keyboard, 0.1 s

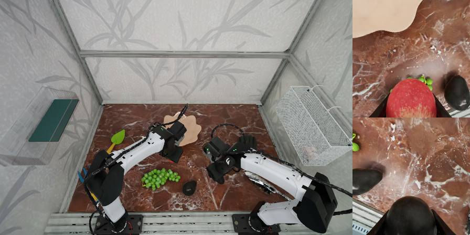R 193 784 317, -12 99 11, 85 4 53, 57. L -6 775 394, 15 98 16, 87 -5 -48, 53. Camera 893, 1 77 64, 100 -1 0

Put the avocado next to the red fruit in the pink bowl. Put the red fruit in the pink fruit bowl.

R> d3 w6 x41 L> r1 w15 i1 e1 x40
